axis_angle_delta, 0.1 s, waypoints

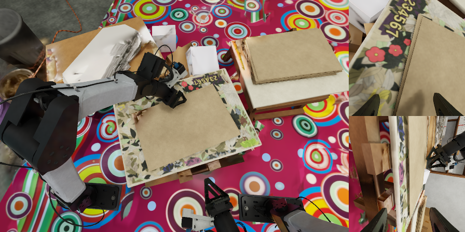R 62 -89 57, 84 35 -40, 37 15 92, 59. L 391 24 32, 21 -62 -75, -71 -63 32, 73. Camera 91 11 614, 34 4 -94, 7 -100 -2

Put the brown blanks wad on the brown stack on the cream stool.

right position: 1.1 0.6 -3.8; rotation: 0.33 -0.94 0.11 7.0; gripper: 5.7
left position: -0.3 -0.3 -0.2; rotation: -0.69 0.51 0.51 1.0; gripper: 7.3
